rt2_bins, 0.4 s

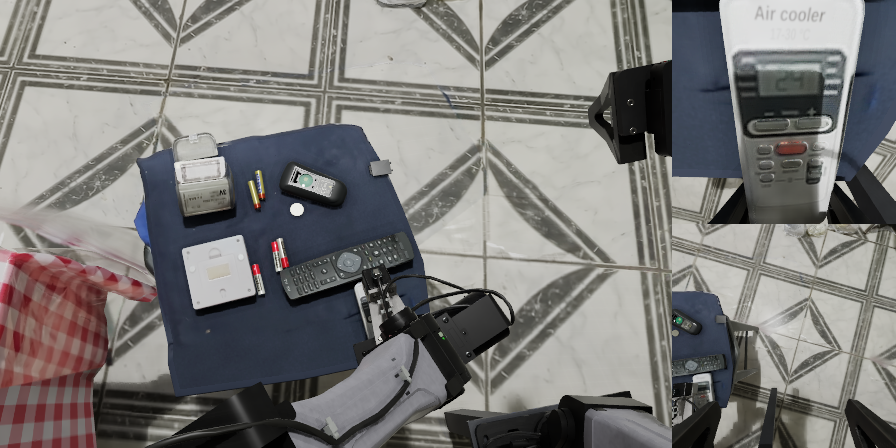R 283 -275 321, 48 -2 -87, 1 -100 3, 92. L 134 -54 -12, 10 0 -99, 12 -99 1, 52. Camera 97 31 716, 31 -5 -95, -17 -98 0

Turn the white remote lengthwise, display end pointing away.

0 128 128 128 128 128 128 0 128 127 129 128 128 128 139
